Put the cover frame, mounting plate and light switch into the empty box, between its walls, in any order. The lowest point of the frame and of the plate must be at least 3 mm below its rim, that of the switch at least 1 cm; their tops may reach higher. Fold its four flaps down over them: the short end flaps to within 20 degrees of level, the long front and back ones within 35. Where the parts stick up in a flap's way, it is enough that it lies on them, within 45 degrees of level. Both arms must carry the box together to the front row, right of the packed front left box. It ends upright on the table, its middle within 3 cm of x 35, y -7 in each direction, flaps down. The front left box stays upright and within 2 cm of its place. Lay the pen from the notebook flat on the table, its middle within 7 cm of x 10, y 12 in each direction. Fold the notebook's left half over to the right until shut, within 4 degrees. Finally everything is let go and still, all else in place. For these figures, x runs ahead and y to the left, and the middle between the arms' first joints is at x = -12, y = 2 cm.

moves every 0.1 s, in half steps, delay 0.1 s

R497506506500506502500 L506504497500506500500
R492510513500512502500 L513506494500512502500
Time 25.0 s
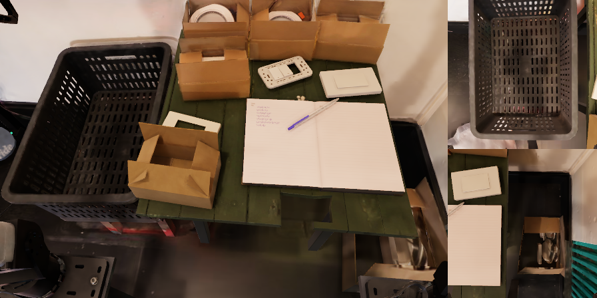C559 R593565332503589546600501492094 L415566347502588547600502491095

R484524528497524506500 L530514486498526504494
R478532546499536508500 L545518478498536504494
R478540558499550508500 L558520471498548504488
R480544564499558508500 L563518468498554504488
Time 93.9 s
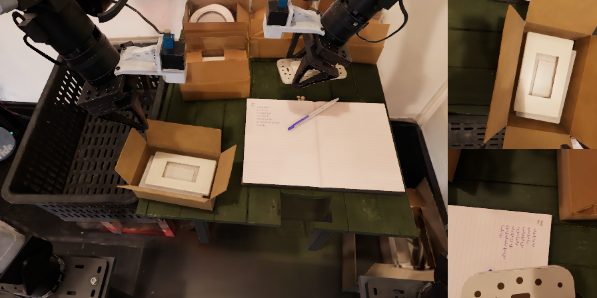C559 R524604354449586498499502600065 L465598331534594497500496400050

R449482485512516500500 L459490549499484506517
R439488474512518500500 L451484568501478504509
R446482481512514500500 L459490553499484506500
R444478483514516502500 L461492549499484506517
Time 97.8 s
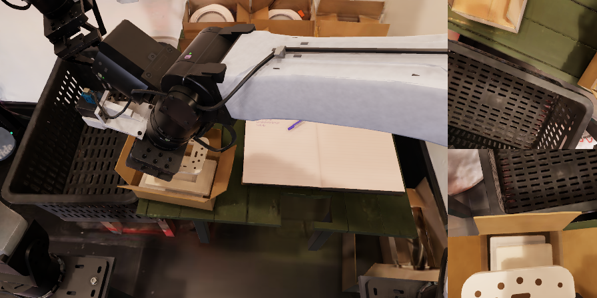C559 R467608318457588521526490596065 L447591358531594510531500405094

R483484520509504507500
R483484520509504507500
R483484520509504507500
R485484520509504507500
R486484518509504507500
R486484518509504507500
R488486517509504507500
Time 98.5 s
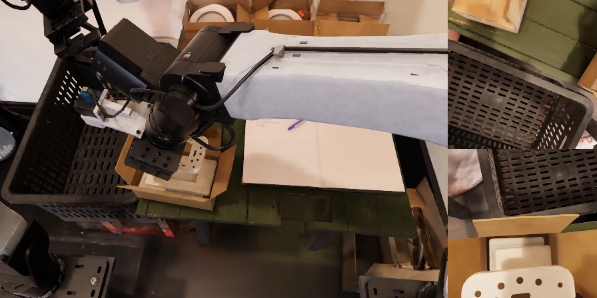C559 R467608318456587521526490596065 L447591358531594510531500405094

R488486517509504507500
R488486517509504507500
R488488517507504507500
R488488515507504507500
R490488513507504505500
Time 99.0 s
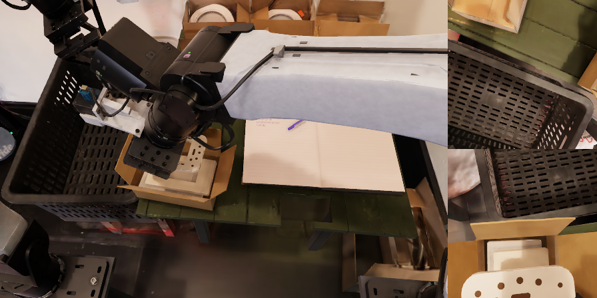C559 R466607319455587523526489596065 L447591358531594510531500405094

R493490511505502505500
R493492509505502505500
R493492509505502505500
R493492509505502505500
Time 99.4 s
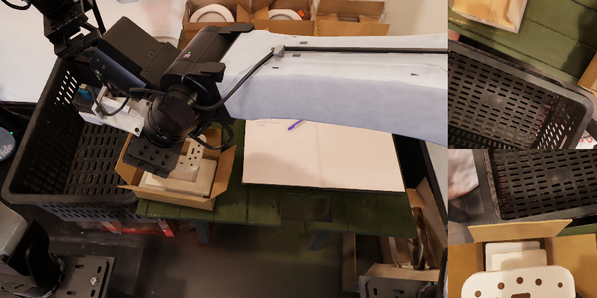C559 R466607319455586523527488596065 L447591358531594510531500405094

R495492507
R495492507
R495494507
R495494507
R495494507
R495494507
R495494507
R497494506
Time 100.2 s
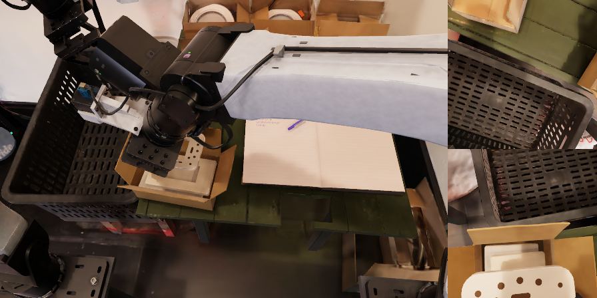C559 R466606320454586524527487595065 L447591358531594510531500405094

R498496504
hold
hold
hold
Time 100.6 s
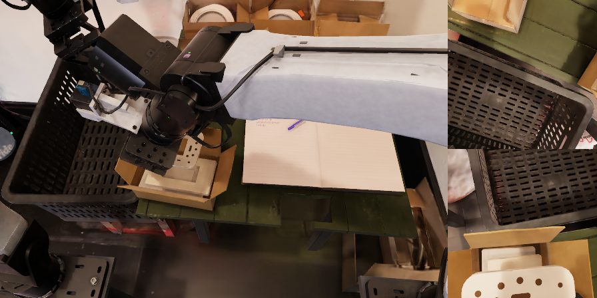C559 R465606320454585526528487595065 L447591358531594510531500405094

R502504498
R504508499498502500500
R506524499496502499500
R508540499492502501500
R508548499490500501500
R504546501490500503500
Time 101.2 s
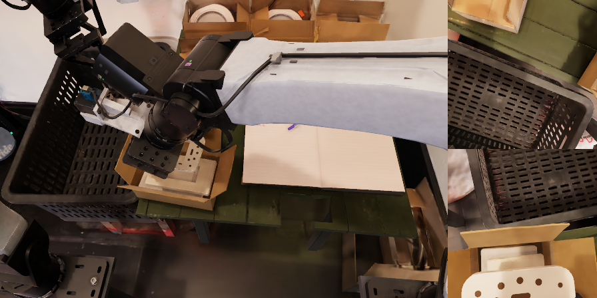C559 R466610319455586525529488595065 L447591358531594510531500405094

R498538500492500503500
R498536502492500503500
R502534502492500503500
R502532502490500503500
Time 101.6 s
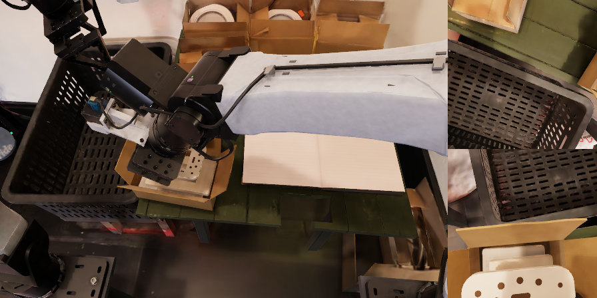C559 R466614319454585523529490595065 L447591358531595510531500405094

R504532502490500501500
R502530502490500501500
R504528499492498501500
R504526499492498501500
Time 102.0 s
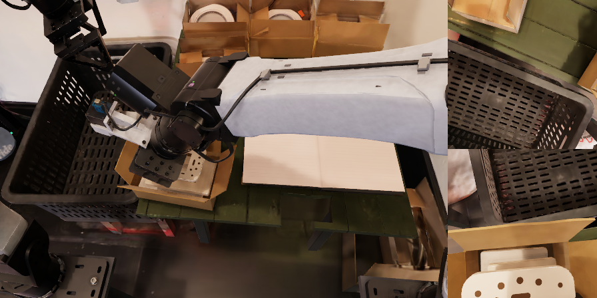C559 R465617319453585522529492595065 L447591358531595510531500405094

R506522499492500499500
R504516501494500499500
R504516501494500499500
R504516501
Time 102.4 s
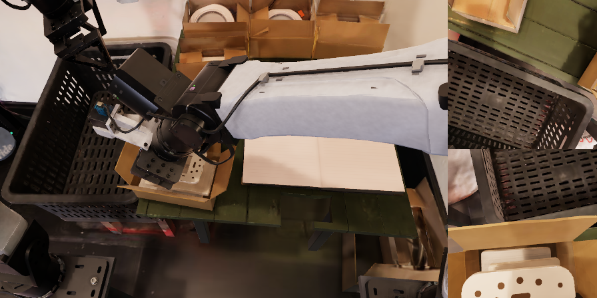C559 R465618319453585521529492595065 L447591358531595510531500405094

R506516501
R506516501494500499500
R506516499494500499500
R506516499494500499500
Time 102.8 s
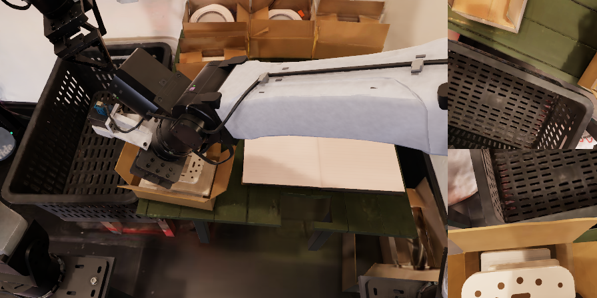C559 R465618319452585521529492595065 L447591358531595510531500405094

R508516499494500497500
R508516499494498497500
R506514499494498497500
R508516499494500497500
R506514499494500497500
R508514499494500497500
R510518501494498497500
R512522502494498497500
R512534502494498497500
R514544502494498497500
R510544499494498499500
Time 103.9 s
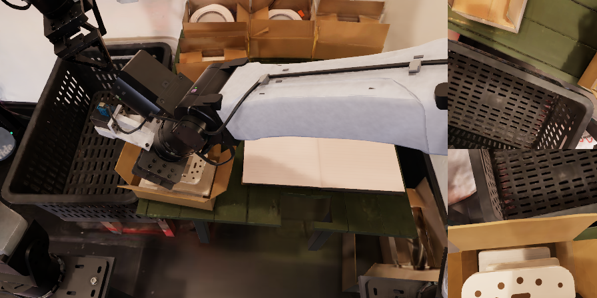C559 R466620320453586521529493595065 L447591358531594510531500405094

R508542501
R504528501
R502518502
R502512502496498499514
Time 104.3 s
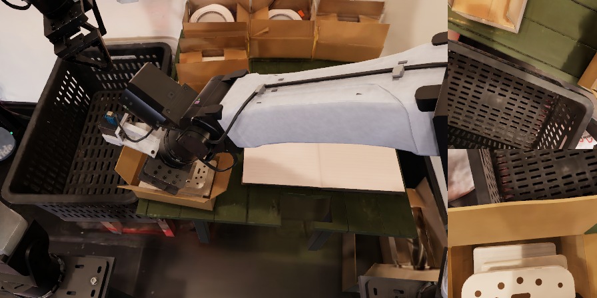C559 R467623319453586521529493595065 L447591358531594510531500405094

R504514501496498499506
R506514501
R506516501494498497495
R508516499494498497500
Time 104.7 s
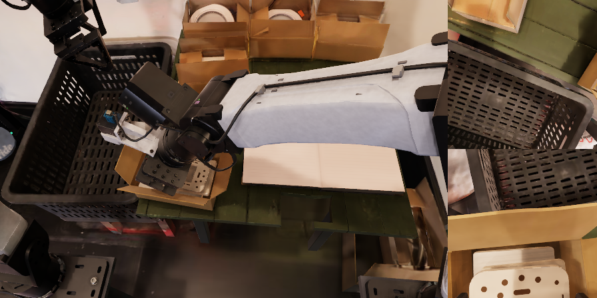C559 R466623320452585521530493595071 L447591358531594510531500405094

R508516499494498497500
R508516499494498497500
R508516499494498497500
R508516499494498497500
R508502499494498497500
R506488497
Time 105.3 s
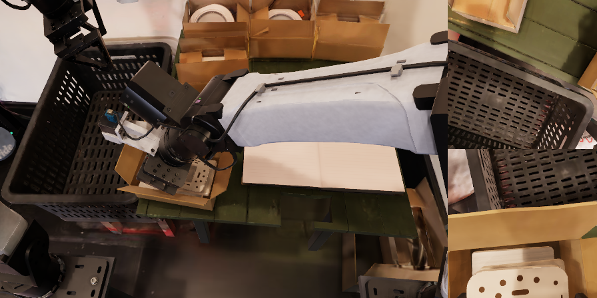C559 R466624320452585520530494595071 L447591358531594510531500405094

R507456495
R504424497
R502422498
R514410502
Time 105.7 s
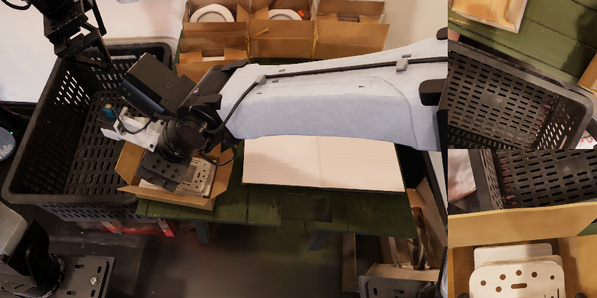C559 R466619321453586519529495595071 L447591358531594510531500405094

R532404504
R530412504
R547418514500496498500
R564434518501494496500
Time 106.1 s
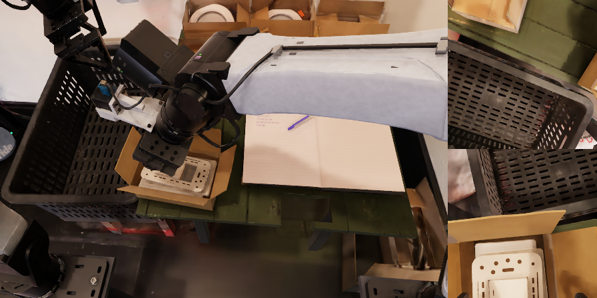C559 R469610323453586518530496595071 L447591358531594510531500405094

R568448519499494496500
R576454524499494496494 L503500494500498500500
R578460520498492498494 L507502489500494500500
R584466521497490496500 L510502485500490500500
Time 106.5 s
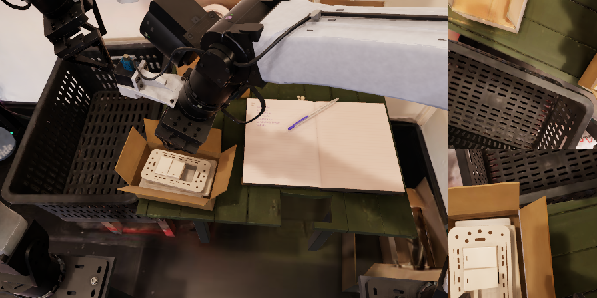C559 R479606329456588517530496595066 L447591359531594510531500405094

R567474509499490496500 L508502483500490500500
R568478507497490496500 L514496474502484502500
R572480507497488496500 L519494464502478502500
R581478513495488495500 L524496457501472504500
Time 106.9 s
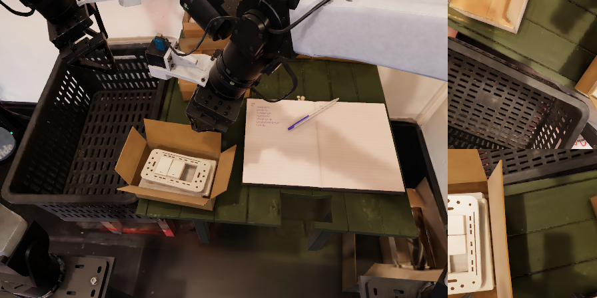C559 R489605335457589515528497596066 L449593356530595511537498407094

R569476509497490496500 L519496466502476502500
R569476509497490496494 L516498468502472502500
R570472507496488498494 L516502468499466504500
R577468514498488498495 L522504458499462504500
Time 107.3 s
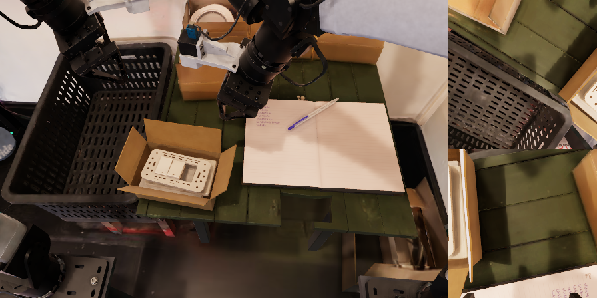C559 R501606340460591512527499596061 L453593350528595513548498412094

R563466510500490500500 L518500468501470504500
R561462512500490500500 L514500470501466504500
R561462512500488500500 L514502470501464504500
R570460517498488498500 L517506460501460504500
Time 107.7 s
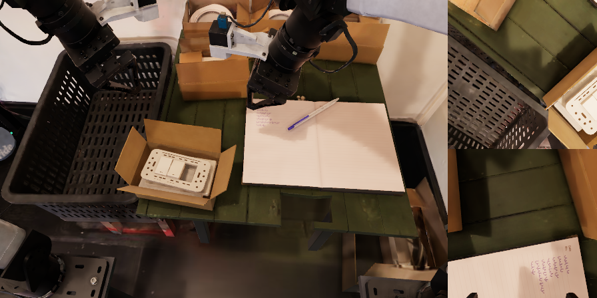C559 R512605346461592511526499597059 L457593344524596515559498420094

R559468512498490498500 L514502468501468504500
R561478510494488497494 L512500469502464502500
R563490508491488495494 L514502468501462504500
R571492513489488494500 L517506460501458504500
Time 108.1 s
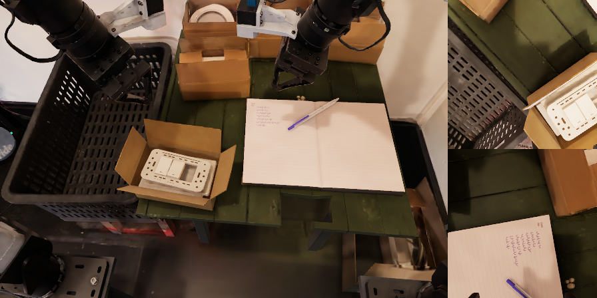C559 R522601352462592512525498597054 L461594338521596517570498429094

R571494513491490495500 L527504447501452504500
R562494506491488495500 L528504443501442506500
R534494490490488497500 L528506443501438506500
R512494483490490499500 L519508448501440506500
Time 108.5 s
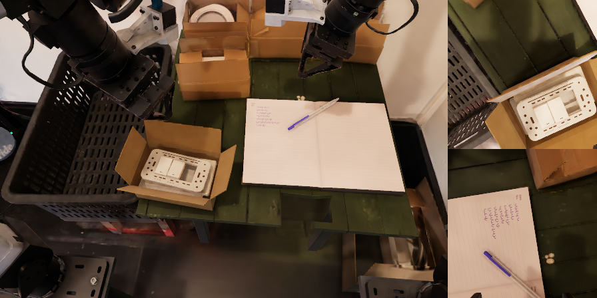C559 R534600358465593511524498597054 L469594328516597519582498442094

R499494476492492501500 L505508458501444506500
R497494477492494501500 L498506467501450506500
R497494479494494501500 L495504473503458506500
R497494479494496501500 L495506477503466506500
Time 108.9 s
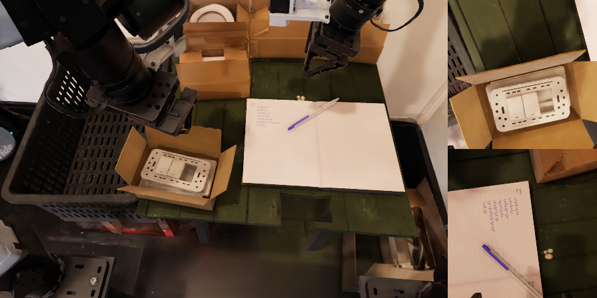C559 R534601357465593509522499598054 L474595322511597521592498461094

R496494481494496501500 L494504483503472506500
R496494481494496503500 L492506487503474506500
R496492481494496503500 L493506491503478508500
R496494481492496501500 L495504489503482508500
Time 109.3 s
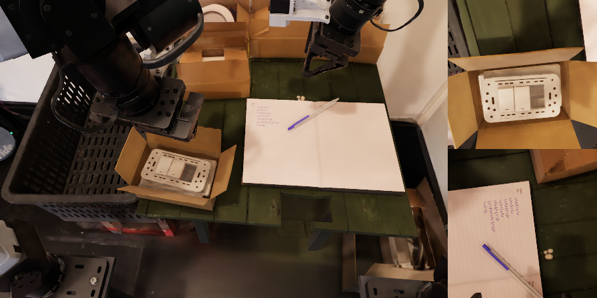C559 R534601357465593509521499598054 L475596319508597521596498471094

R496494481492498501500 L495504489503482506500
R496494481494498501500 L495498493505486505500
R496494481494498501500 L494496499507488505500
R496494481494498501500 L492496503507492505500
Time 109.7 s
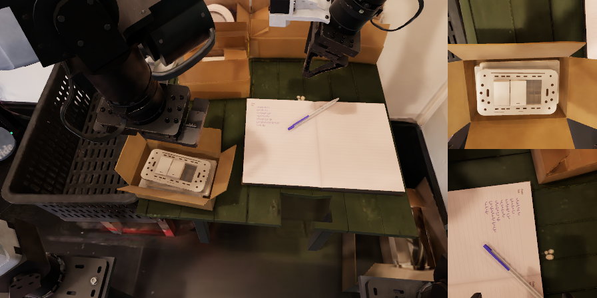C559 R534601357465593509521499598054 L476597317506598520597499477094

R496494481494498501500 L489496505507496505500
R496494483494498501500 L489496505505496505500
R496494483494498501500 L489496505505498505500
R498494484494498501500 L491496505505498505500
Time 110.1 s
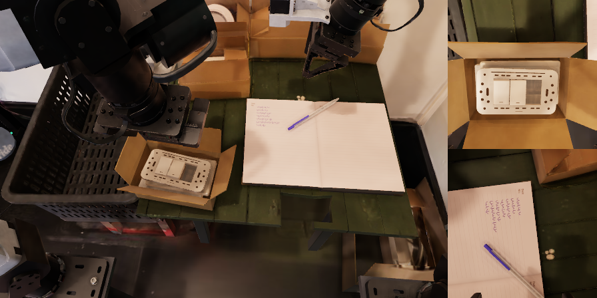C559 R534601357465593508521499598054 L476597317506598521598499478094

R498494486 L491496505505498505500
R498494488 L491496505505498505500
R498492488 L491496505505498505500
R498492488 L491496505505498505500
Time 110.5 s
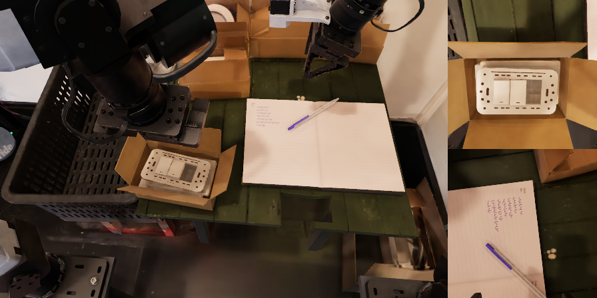C559 R534601357465593508521500598054 L476597317506598521598499478094

R497492490 L492496503505498505500
R497492490 L491496505505498505500
R497492490 L494496503
R495494489 L496496501
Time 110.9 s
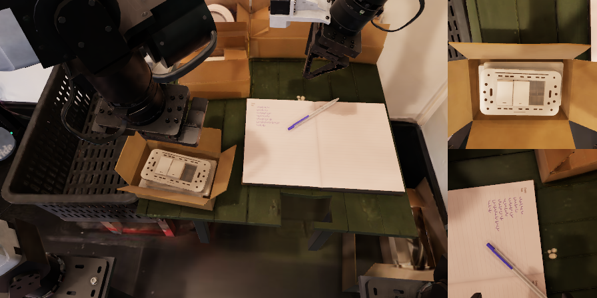C559 R534601356465593507521500598054 L475596317504597522598501479094

R495494489 L498498502
R495494489
R497494490
R497494490
R499494492
R499494494
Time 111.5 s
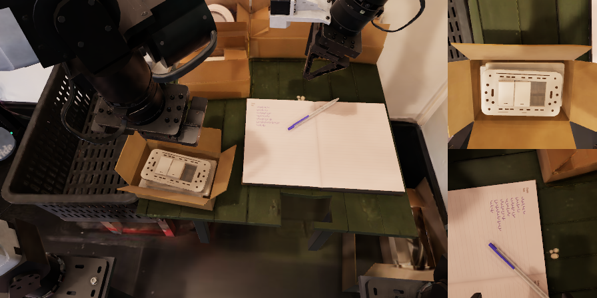C559 R534600356464593506521502598054 L475596317504597523598501479094

R499496496
R498496498
hold
hold
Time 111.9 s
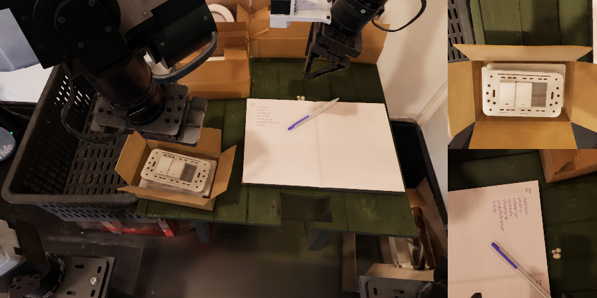C559 R534600355464593506521502598054 L475596317503597523598502479094

hold
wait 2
L527512495490500501500
L553524493481500504500
L564528490477502503500
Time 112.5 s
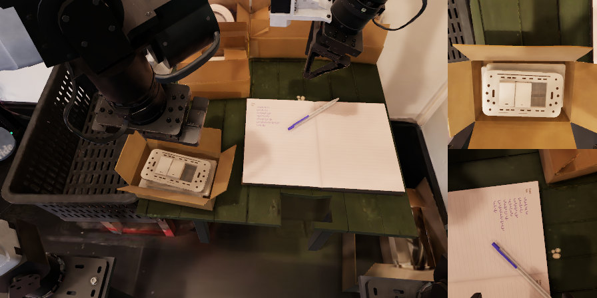C559 R534600355464593506520502598054 L478597318502598521598503479094

L567540482482500502500
L564544476488500498500
L568546477493498495500
L565560482495498493500
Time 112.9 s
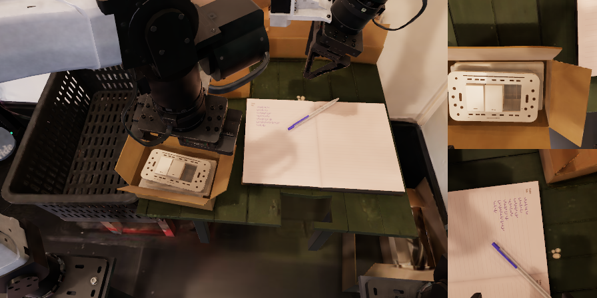C559 R534600355464593506520502598054 L487604315498599514597505477094

L560570490497496492500
L550572490497496492500
L531586492497496496500
L519594494497496496500
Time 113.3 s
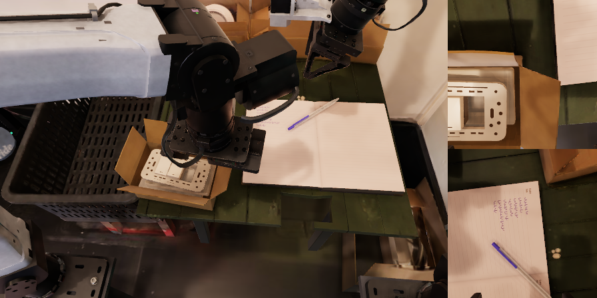C559 R534600355464593506520502598054 L495614314499599515597504478094

L498570500
L486540502497498494500
L462508509499500494500
L440490514499500494500
